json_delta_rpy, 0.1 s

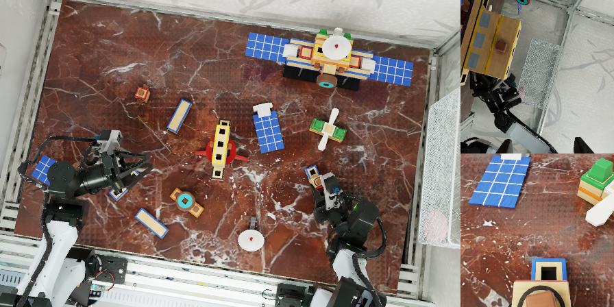R 304 -274 45, 72 47 -51, 52 -85 -4, 31. L 270 159 238, 44 -89 -5, 30 10 95, 39. Camera 126 -62 1361, 17 3 -98, 15 -99 0

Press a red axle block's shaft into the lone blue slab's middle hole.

{"right": {"grip": 0.00}}
